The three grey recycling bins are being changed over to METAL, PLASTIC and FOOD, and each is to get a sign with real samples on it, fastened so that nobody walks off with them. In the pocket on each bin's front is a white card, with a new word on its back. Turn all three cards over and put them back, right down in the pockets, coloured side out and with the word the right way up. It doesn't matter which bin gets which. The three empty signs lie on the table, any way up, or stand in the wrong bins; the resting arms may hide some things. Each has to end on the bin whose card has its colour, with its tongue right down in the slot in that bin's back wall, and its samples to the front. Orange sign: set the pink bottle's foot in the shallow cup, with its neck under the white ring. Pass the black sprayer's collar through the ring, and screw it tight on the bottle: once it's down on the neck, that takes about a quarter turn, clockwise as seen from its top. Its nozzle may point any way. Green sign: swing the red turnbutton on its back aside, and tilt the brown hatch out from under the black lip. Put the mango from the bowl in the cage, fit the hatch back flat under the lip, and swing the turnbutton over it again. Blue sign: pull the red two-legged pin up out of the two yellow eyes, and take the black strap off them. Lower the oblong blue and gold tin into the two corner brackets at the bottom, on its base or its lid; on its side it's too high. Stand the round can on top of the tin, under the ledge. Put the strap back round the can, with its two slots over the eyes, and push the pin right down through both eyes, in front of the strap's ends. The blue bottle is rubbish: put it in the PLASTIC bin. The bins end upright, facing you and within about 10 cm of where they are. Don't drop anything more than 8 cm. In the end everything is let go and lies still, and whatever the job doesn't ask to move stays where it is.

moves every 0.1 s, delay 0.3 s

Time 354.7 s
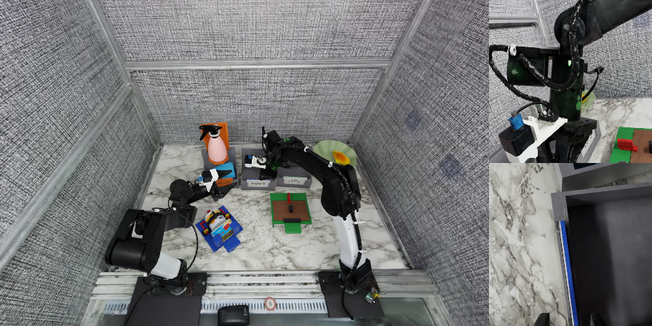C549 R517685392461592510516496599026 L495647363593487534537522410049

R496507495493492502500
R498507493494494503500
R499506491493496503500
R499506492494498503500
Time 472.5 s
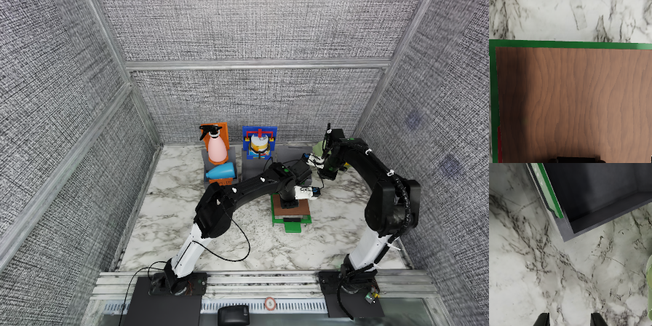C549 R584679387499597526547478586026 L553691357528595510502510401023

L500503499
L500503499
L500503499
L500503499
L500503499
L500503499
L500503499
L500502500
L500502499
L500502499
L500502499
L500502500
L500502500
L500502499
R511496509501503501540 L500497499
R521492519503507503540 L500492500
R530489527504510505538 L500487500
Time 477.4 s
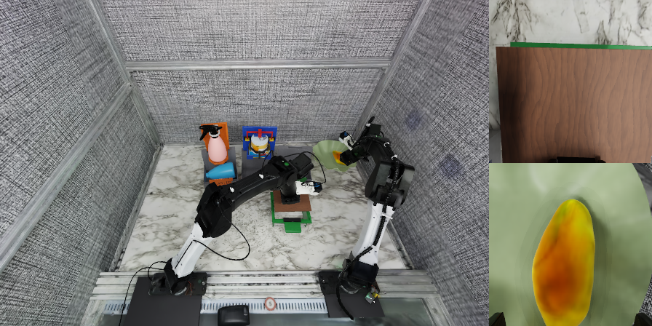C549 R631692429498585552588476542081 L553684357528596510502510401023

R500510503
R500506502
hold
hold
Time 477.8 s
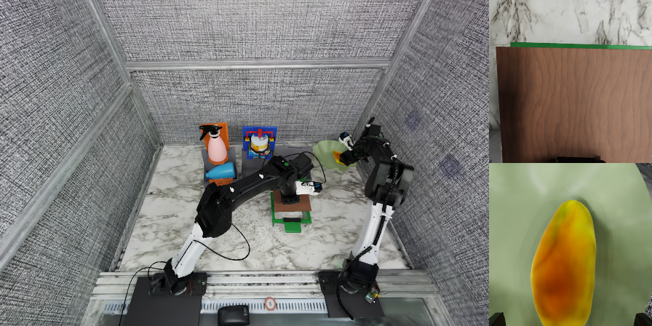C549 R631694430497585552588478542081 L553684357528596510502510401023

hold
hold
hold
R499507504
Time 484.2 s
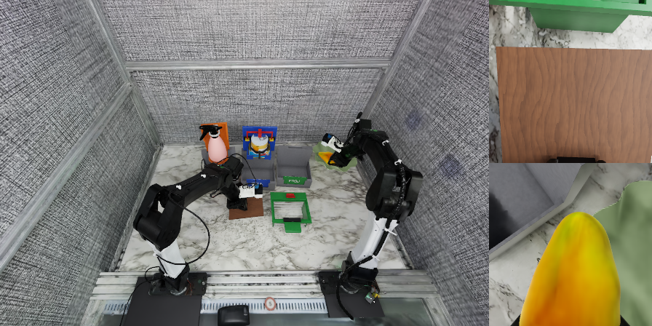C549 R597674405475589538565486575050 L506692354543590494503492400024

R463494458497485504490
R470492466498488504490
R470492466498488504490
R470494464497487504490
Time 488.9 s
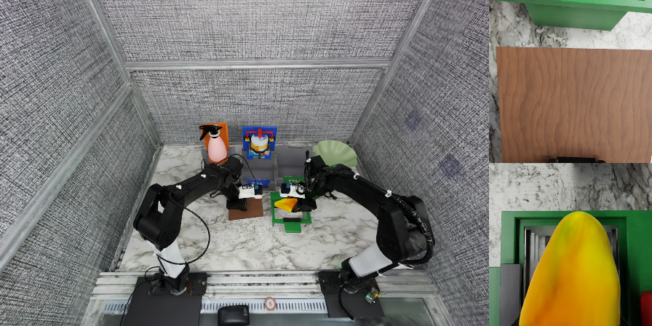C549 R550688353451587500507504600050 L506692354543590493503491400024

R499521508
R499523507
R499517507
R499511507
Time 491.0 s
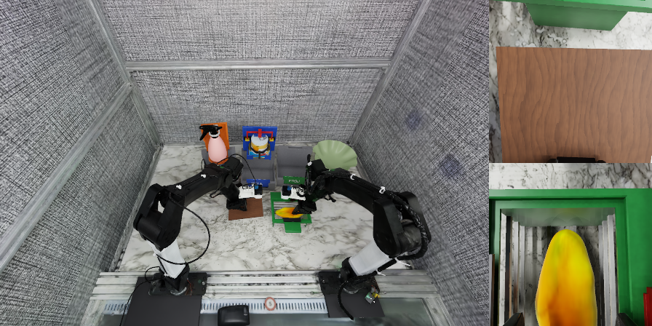C549 R550689356450587502506501600058 L506692354543590493503491400024

R502489495
R501490497
R501490499
R501490500
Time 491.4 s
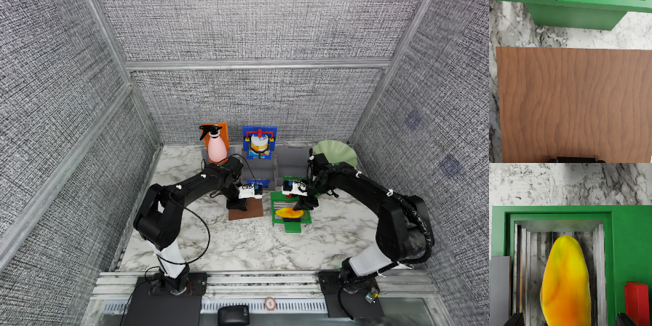C549 R550684355450587501506503600058 L506692354543590493503491400024

R501490501
R500493501
R500496501
hold
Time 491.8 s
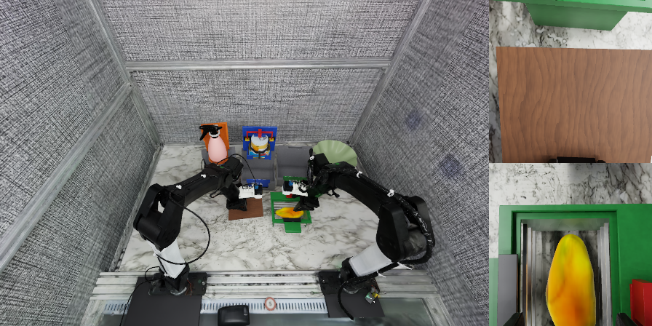C549 R550682354450587501506502600058 L506692354543590493503491400024

hold
hold
hold
hold
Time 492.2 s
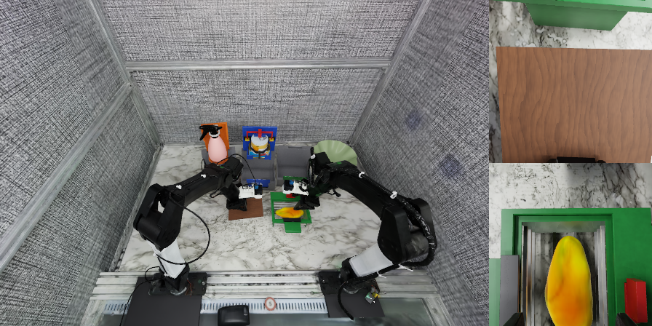C549 R550681355450587502506501600058 L506692354543590493503491400024

R501492489502500499500
R502483477504499497500
R503475466506499496500
R503484469503499497500
R505491468500500495500 L514497500502500501490
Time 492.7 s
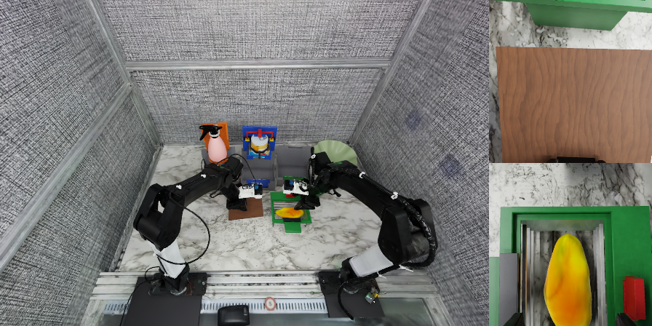C549 R551678354451587505506497600058 L506692354543590493503491400024

R506494467499501494500 L528493500504501501490
R506489461500500493500 L540491500506501502490
R506491469500501495500 L532493499505500501490
R507491470500502495500 L531493502505498502490
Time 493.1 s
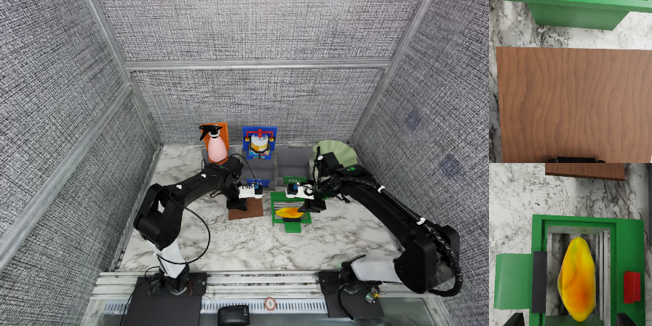C549 R551669343453588512502488599058 L509692354542591494502493400023

R506490469501502494500 L531493503505497503490
R505484465503501493500 L539491505506497503490
R506486474502502495500 L531494500504498502490
R507484477502504495500 L528495500504498502490
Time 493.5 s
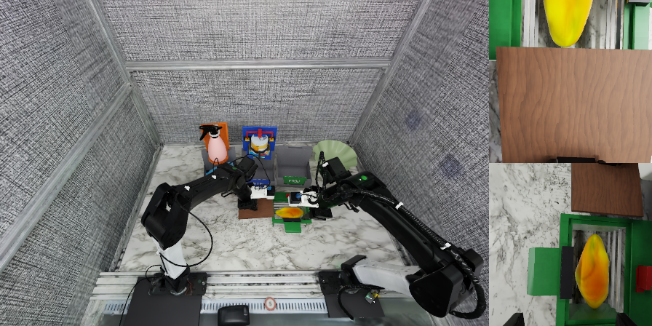C549 R551664334456589514500484599058 L519689354540592498501497400024

R507485475502504494500 L529494501505497503490
R505480468504503494500 L537492503506498503490
R506484477504504496500 L530493500505498502490
R508493491501506497500 L530494499504498503490
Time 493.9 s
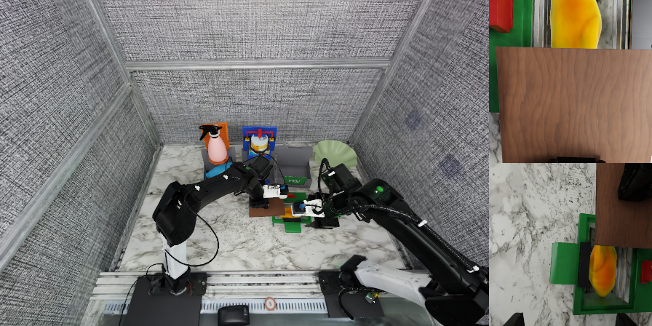C549 R552657323460590518495478597058 L531687355538592503500503400024

R507503502499507496500 L530494500505497504490
R503506505498505497500 L526495502504498503490
R500504505499504498500 L527495498504498503490
R499503504499503499500 L523496497504498504490
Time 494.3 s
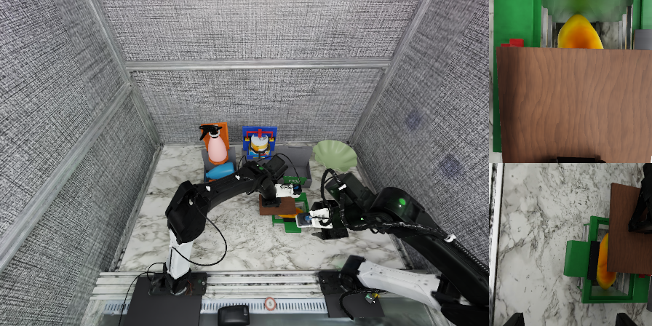C549 R554652317461589522496474596058 L542684356537593508500509400024

R498502504 L518497500504498503490
R498501503 L517500498503499502490
R498500502 L515503498503498503490
L513502500502498502490
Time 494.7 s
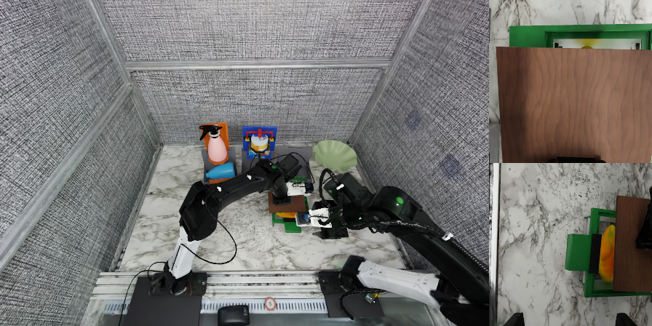C549 R554653318463590522498475597058 L550683356536593512500512401024

L509508499
L503512498
L501514499
L501513499
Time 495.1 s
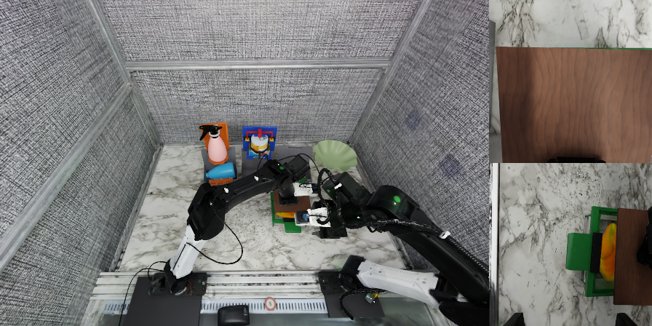C549 R554654318464591522498476597058 L553683356534593513500514401024

L502513499
L504512500
L503513500
L503514499
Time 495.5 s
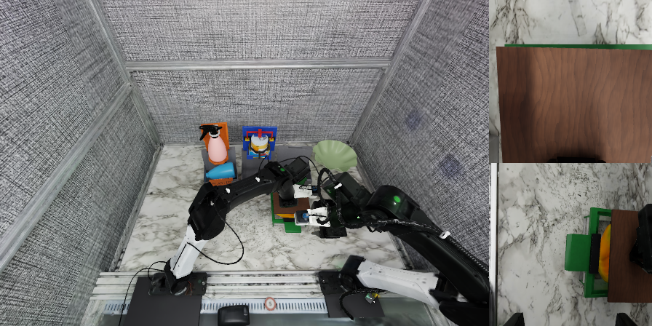C549 R553653318463590522498475597058 L553686355533594513500513401024

L503513499
L503510499
L504507499
L503505500
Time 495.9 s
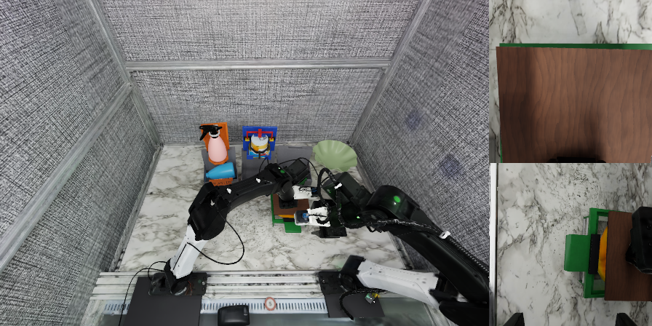C549 R553653318463590522498475597058 L553689355533594513500513401024

L503506499
L502506499
L502506499
L502505498
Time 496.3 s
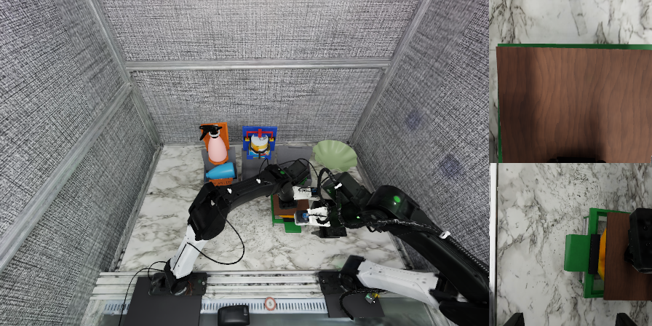C549 R553653318463590522498475597058 L553689356533593513501514401024

L502503498
L502502498
hold
hold
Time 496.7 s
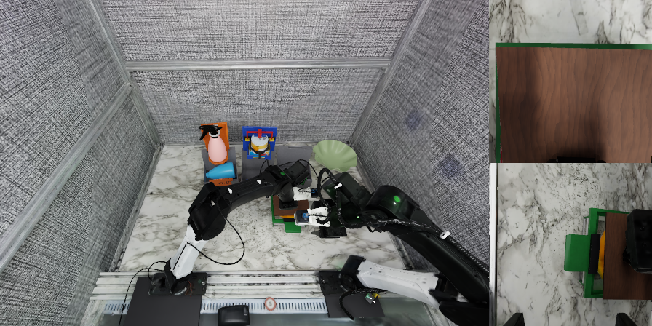C549 R553653318463590522498475597058 L554690355533593514501514401024

hold
hold
L499502500
L500505500
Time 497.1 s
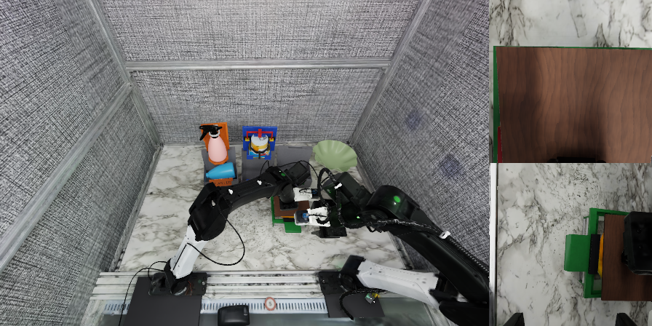C549 R553653318463590522498475597058 L554690355533593514501515401024

L500506500500500501490
L501506500500500501490
L502506500499500502490
L502505500
L502502500
L502499500
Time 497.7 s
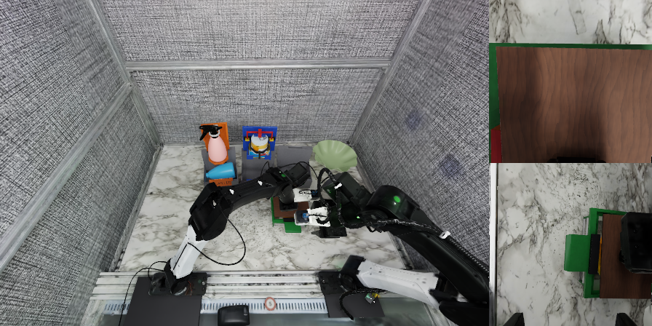C549 R553653318463590522498475597058 L554693355532594514501514401024

L499499501
L497499501
L495500501
L493500501499499501490
L492500500
L491500499
L491501499
L491501499
L491501499
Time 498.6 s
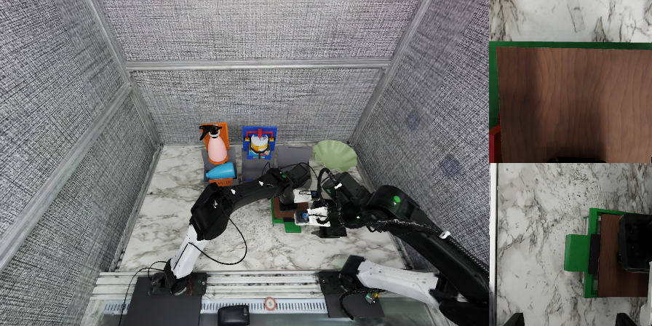C549 R553653318463590522498475597058 L554693355532594514501514401024

L491501499
L491501499498500503514
L491501499498499503510
L491501499498500502508
L493500500
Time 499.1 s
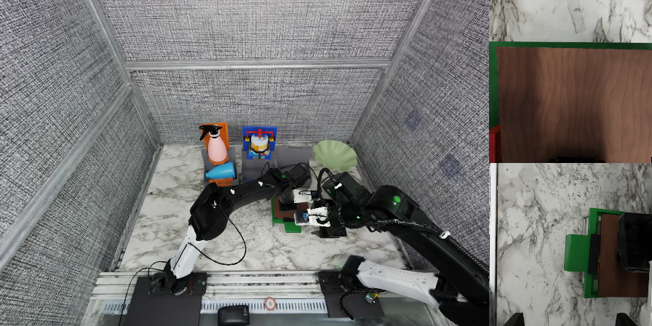C549 R553653318463590522498475597058 L553693355532594514501514401029

L496498501
L500494501
L502493500
L503493500
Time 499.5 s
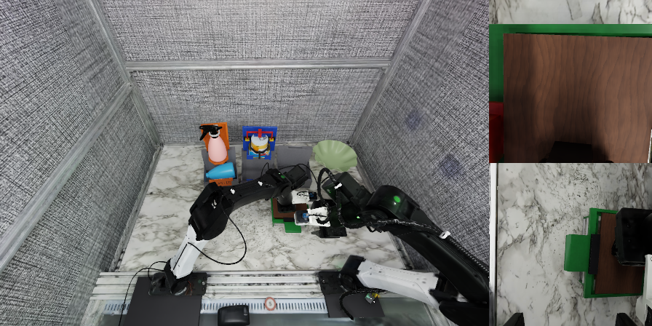C549 R553653318463590522498475597058 L551695355529595512502512401033

L503493500
L504494499500501499500
L505496499499501500500
L506497499498501501500
L506501498497501502500
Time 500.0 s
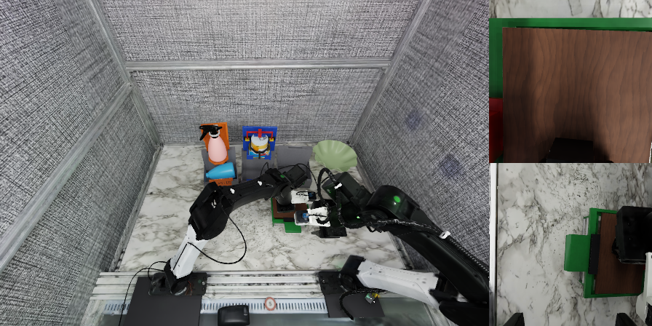C549 R553653318463590522498475597058 L551695355529595511501511401033

L504508494496501503500
L501516491495501505500
L500519489495501505500
L501517489496501504500
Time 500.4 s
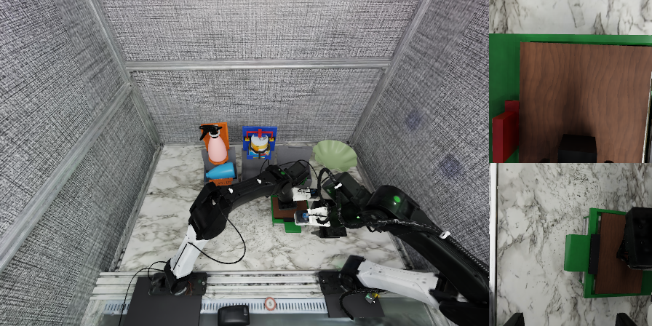C549 R553653318463590522498475597058 L552690355531594511501512401033

L503514489496501503500
L503514488496501503500
L503515486496500504500
L503515486496500504500
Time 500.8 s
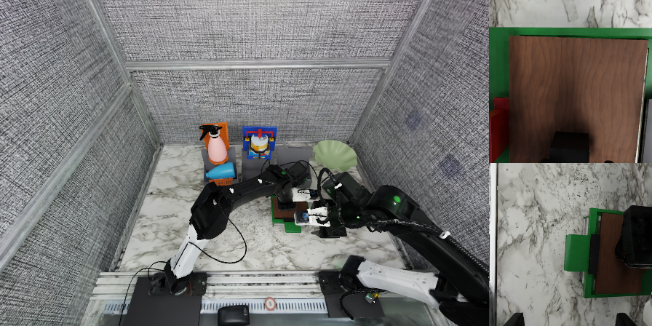C549 R553653318463590522498475597058 L551692354529595509501509400033

L502515488496500503500
L502514491496500503500
L501514494497499503500
L501514494497499503500
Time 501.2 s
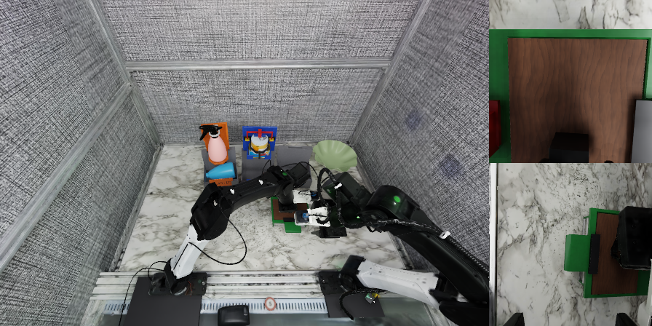C549 R553653318463590522498475597058 L552692351528596507499508400033

L501514495498499503500
L502513495498499502500
L501513496498500502500
L501512496498500502500
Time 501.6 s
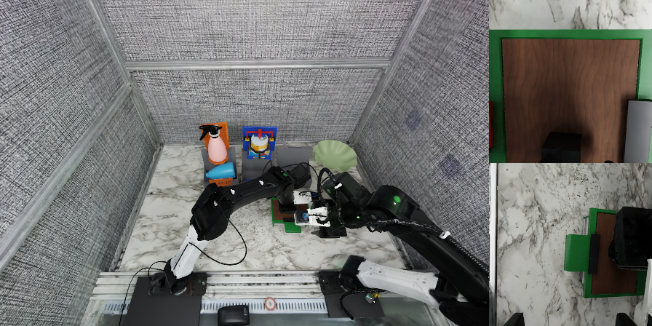C549 R553653318463590522498475597058 L552692351528596507500507400033

L501512496498501502514
L501512496498501502514
L501512497499501502507
L500512500
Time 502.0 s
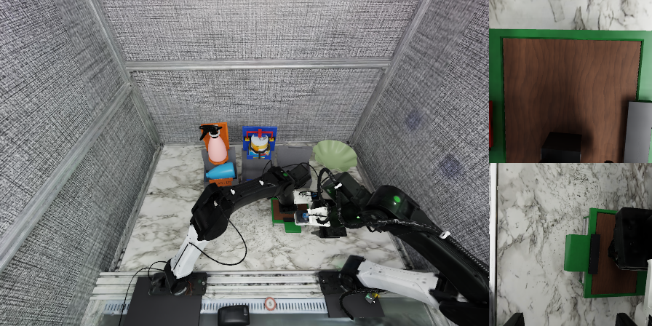C549 R553653318463590522498475597058 L552692351528596506501506400038

L500512500
L500512500
L496502500
L492491499
L480494495498501498500
L469496492497503493500
L460503487496505488500
L459505490496506484500
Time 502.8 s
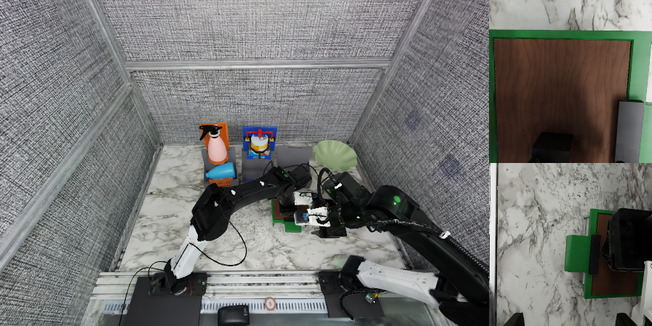C549 R553653318463590522498475597058 L550693349528596505500505400046

L471500496500507480500
R500508513498501497469 L472502497500507480500
R499515526497502495469 L470508494500507482500
R497522537495503492483 L465514491498507484500
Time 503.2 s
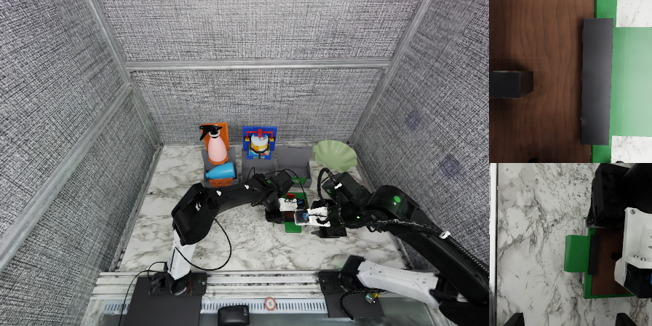C549 R553653319463590522498475597051 L537696343540592498497499400046

R494518529496500494500 L469514491498506491500
R493517529497499495500 L467519487496506493500
R494515532497500495500 L465522483495507492500
R495517538497501494500 L458527479494508491500
